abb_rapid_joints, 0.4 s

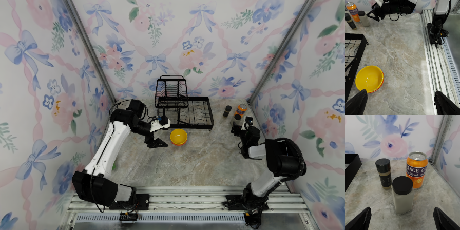R joints -8 99 29 57 0 0, 431 -365 113, 96 -14 -24, -14 -99 0, 84. L joints -12 80 85 -78 53 69, 228 117 294, -1 -81 -58, -100 0 1, 85. Camera -119 83 882, 63 0 -78, 0 -100 0
T_ROB_R: MoveAbsJ [-8.0,99.0,28.7,57.0,0.3,-0.2], vmax, fine, tool0;
T_ROB_R: g_MoveTo 83.8;
T_ROB_L: MoveAbsJ [-12.3,79.8,84.8,-78.1,52.8,68.5], vmax, fine, tool0;
T_ROB_L: g_MoveTo 84.8;

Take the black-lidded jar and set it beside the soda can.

T_ROB_R: MoveAbsJ [-8.0,96.5,26.6,54.4,0.3,-0.2], vmax, fine, tool0;
T_ROB_R: g_MoveTo 84.7;
T_ROB_L: g_MoveTo 84.9;
